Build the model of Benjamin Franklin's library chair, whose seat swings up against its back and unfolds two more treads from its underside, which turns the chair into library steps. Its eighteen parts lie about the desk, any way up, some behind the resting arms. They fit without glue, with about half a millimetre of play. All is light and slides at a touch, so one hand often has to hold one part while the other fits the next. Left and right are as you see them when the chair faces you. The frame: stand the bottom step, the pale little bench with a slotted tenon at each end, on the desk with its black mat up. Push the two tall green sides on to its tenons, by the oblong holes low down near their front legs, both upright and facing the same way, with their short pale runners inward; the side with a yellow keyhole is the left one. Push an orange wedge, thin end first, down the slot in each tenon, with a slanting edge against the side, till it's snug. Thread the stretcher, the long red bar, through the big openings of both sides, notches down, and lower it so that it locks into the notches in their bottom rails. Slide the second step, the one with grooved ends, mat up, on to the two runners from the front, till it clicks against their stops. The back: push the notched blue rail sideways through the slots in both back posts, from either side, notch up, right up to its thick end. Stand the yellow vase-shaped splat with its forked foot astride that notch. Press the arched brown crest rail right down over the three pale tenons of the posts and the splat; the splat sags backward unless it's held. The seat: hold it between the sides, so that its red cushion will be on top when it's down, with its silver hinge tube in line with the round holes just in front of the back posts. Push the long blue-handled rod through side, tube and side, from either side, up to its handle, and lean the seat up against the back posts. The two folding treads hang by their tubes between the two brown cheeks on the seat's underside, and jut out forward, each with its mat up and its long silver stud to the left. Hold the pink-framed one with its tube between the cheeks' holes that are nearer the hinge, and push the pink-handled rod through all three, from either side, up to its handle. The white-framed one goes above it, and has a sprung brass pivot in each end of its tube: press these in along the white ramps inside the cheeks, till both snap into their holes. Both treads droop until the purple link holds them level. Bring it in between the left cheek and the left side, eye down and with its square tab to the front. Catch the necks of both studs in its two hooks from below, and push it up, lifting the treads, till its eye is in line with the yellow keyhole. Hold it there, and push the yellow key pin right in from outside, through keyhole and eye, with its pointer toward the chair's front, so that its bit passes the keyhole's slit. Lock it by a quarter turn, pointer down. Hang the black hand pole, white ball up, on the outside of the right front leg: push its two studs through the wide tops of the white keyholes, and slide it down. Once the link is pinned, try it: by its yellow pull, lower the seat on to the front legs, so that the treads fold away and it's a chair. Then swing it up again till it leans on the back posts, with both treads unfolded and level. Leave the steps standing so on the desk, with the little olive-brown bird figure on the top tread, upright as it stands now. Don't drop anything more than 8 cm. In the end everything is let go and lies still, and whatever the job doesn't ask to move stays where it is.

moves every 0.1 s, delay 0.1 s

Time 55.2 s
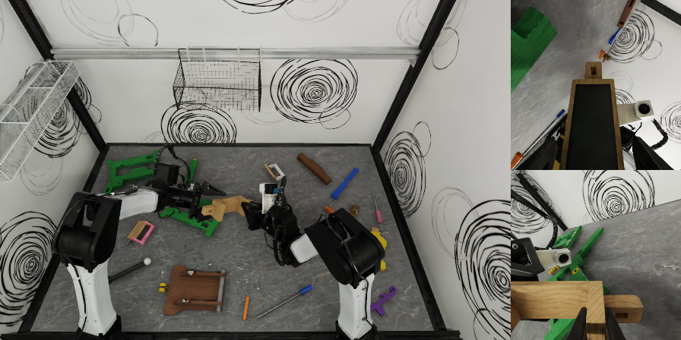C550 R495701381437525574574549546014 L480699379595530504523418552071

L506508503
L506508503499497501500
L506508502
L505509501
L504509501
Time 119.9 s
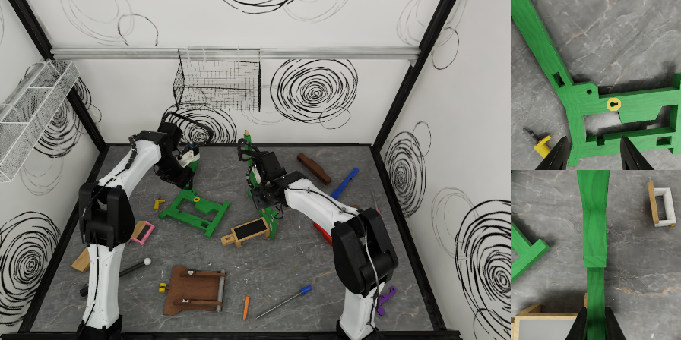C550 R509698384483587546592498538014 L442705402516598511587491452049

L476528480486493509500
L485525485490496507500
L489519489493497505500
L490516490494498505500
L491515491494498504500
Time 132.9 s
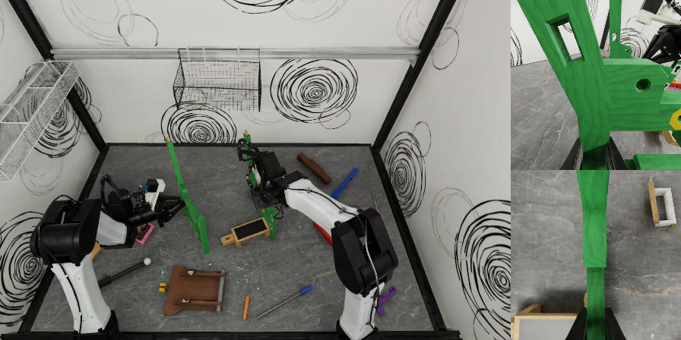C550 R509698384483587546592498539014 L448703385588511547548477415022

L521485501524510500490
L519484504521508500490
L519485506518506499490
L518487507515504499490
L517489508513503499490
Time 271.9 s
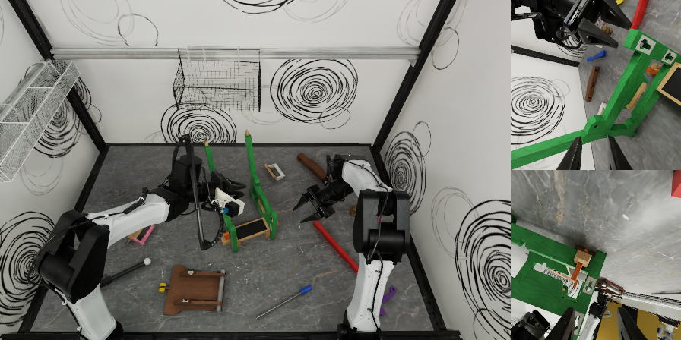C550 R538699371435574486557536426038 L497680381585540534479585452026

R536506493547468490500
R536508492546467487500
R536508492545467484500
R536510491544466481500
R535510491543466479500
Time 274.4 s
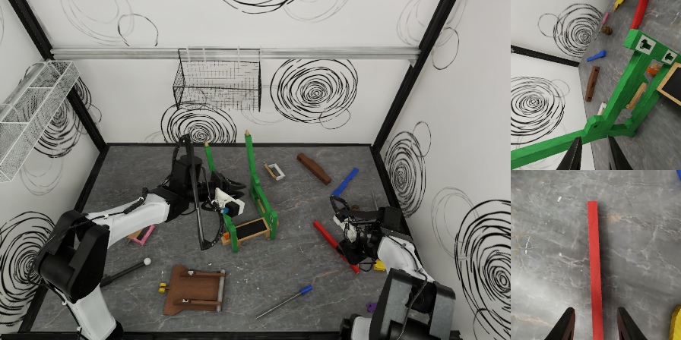C550 R572713350477587543585497552038 L497680381585540534479585452026

R498506504500497499500
R498506504500497499500
R498506504500497499500
R498506504500497499500
R498505503500497499500
R499502503
hold
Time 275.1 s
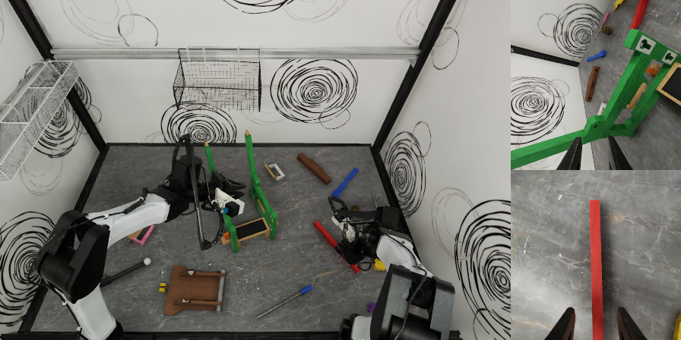C550 R571714350476587542584497554038 L497680381585540534479585452026

hold
hold
R499503503
R498505504
R497508506
R497510506501500500500
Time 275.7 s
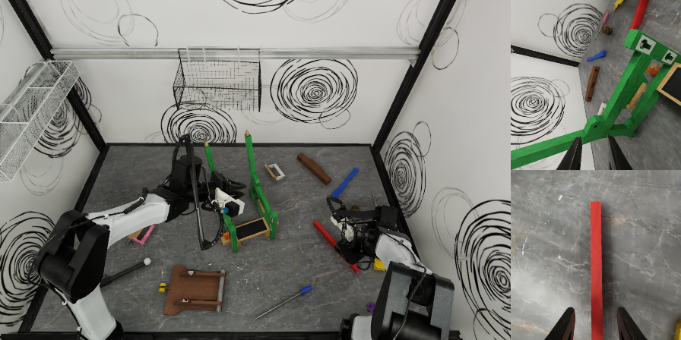C550 R571715351476587542583496555038 L497680381585540534479585452026

R497512506
R497512505
R498509506
R499508506
R499507505
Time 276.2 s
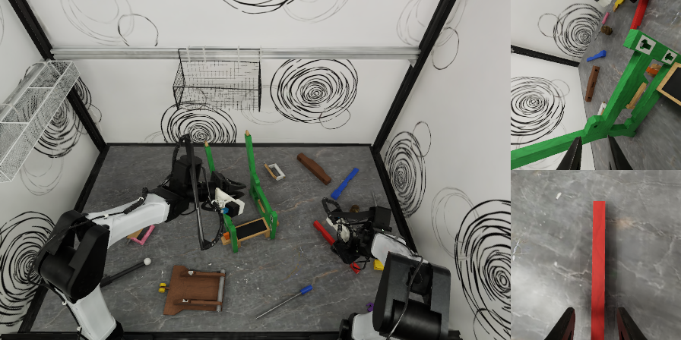C550 R569719353476587542582496557038 L497680381585540534479585452026

R499507504
R498507503
R499506503
R499505501
R500503500
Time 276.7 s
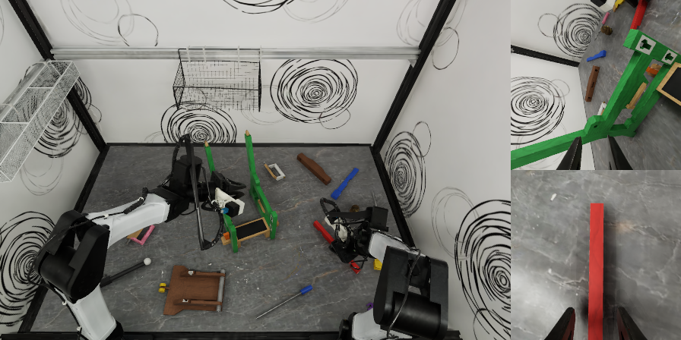C550 R569721355476587543582495557038 L497680381585540534479585452026

hold
hold
R500502499
R499502499
R500502499
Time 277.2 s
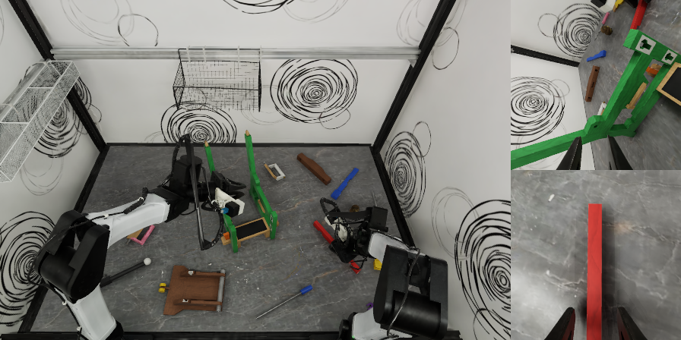C550 R569722355476587543583495556038 L497680381585540534479585452026

R499501499
R500502498
R500501498
R500501498
hold
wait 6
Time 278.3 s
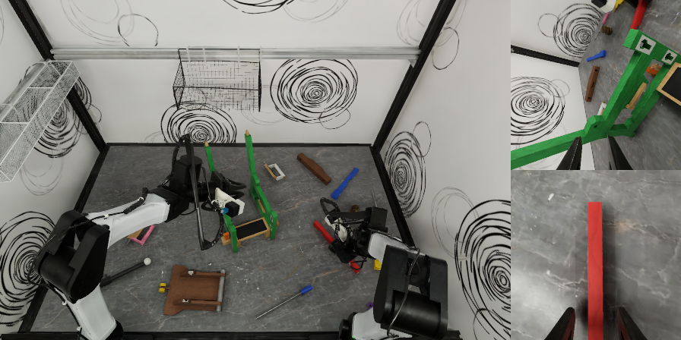C550 R569722355476587543583496555038 L497680381585540534479585452026

R500500500500500500462
R500500500500500500462
R500500500500500500484
R500501499499500500488
R499501499499500500489
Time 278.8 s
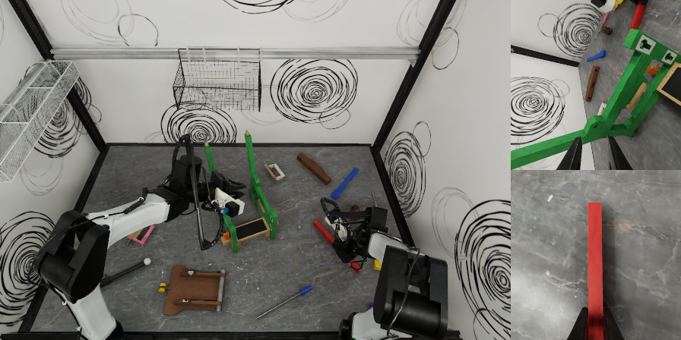C550 R569722355476587544583495555012 L497680381585540534479585452026

R500501499499500500489
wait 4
R500490499 L493499494494498501506
R499478499 L486496488489497501506
R484472488497497504490 L475493477480495502500
R470468480496493507490 L467488468474493502500
R450471465492489513490 L458491454465491503500
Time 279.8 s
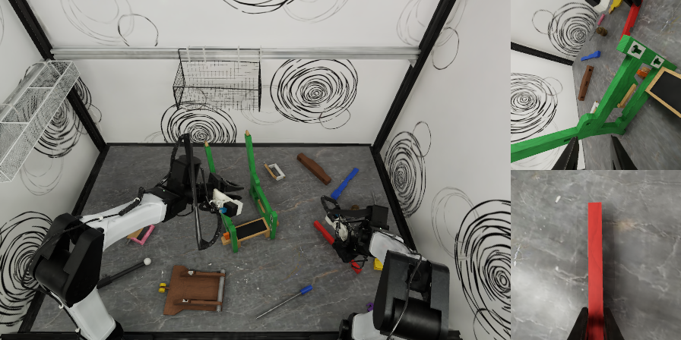C550 R567718353475588541583498556012 L494679377584545532479580444031

R437476454488485518490 L455500442457490504500
R428479448488480520490 L456510429450489506500
R425481444488476521490 L457516421446489507500
R421482446490470521490 L465523417443489507500
R419482450492467522490 L470528415442489506500
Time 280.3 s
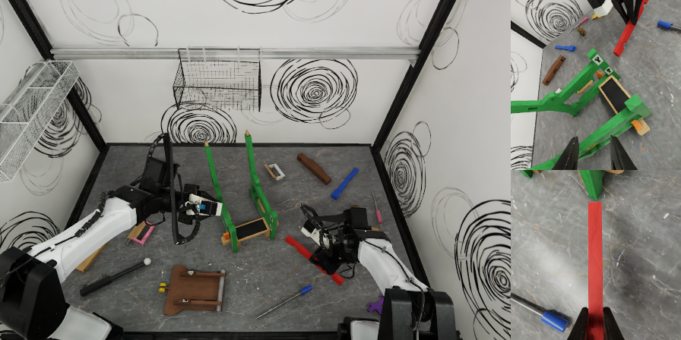C550 R544711337454586521565517574012 L478676359578560519485546412031

R420482461495467521490 L479531420444489506500
R423483470497468521490 L484530425447489506500
R431486480497473519490 L490523435453490505500
R436483489500477518490 L493518441458491505500
R445482493502482517490 L501514453468494503500
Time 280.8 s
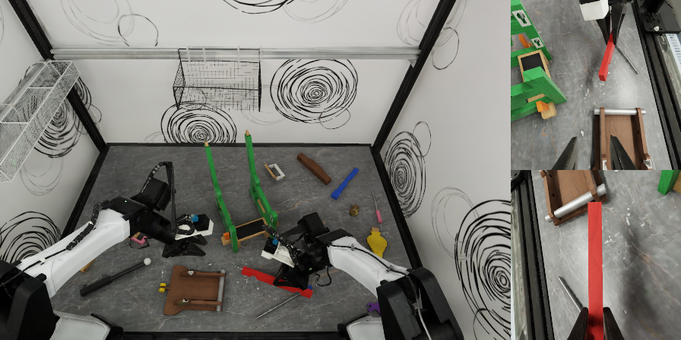C550 R517709321437577487524535591012 L471688334571570489498487401031

R452482493502484516490 L507513462476495502500
R463484494501488514490 L510510474485497500500
R470485495500491512490 L511508483491498499500
R479486498500494510490 L508501492496498498500
R485486500501497508490 L505498495497498497500
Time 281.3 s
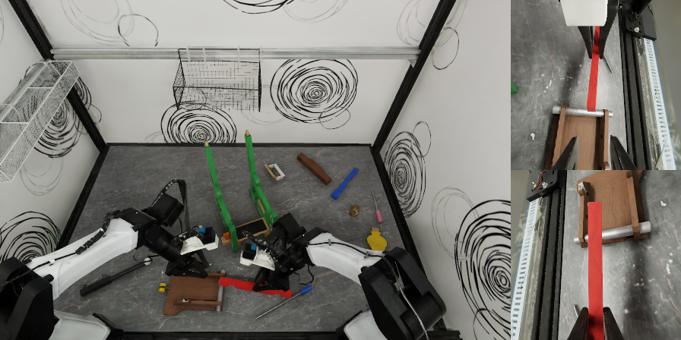C550 R504708317433570475504537593012 L473695323568569476503465406031

R489487503501498507490 L502497496498499497500
R490487502501498507490 L501497495498500498500
R490487502501498507490 L501496494498500498500
R490487502501498507490 L500496494498500498500
R491488502501498506490 L500496494498500498500
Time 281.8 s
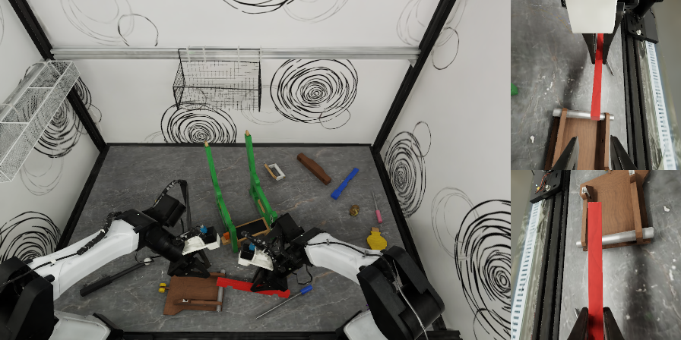C550 R503708317432569475503537593012 L474695324569569477504465407031

R491488502501498506490 L500497494498501498500
R491488501501498506490 L500497493498501498500
R491488501501498506490 L500497493498501498500
R491488502501498506490 L500497493498501498500
R491488502501498506490 L500497493498501498500
R491488502501498506490 L500497493498501498500
R491488502501498506490 L500497493498501498500
R491488502501498506490 L500497493498501498500
R492489501501498505490 L500497494
R495493500500499504490 L500497496
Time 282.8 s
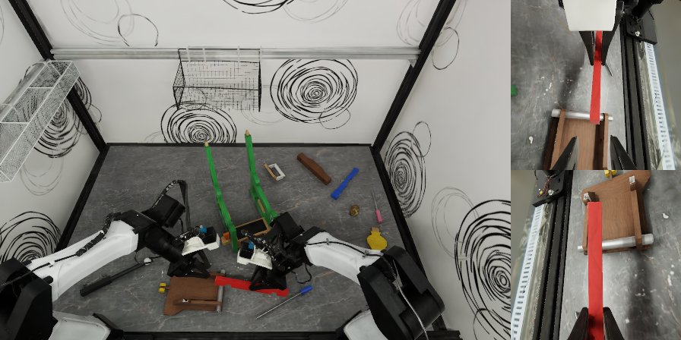C550 R502706317431567475501536593012 L474694323570568477504464407031

R498496500 L500499497
R499498500 L499500497
L499501498
L499501498
L499501498
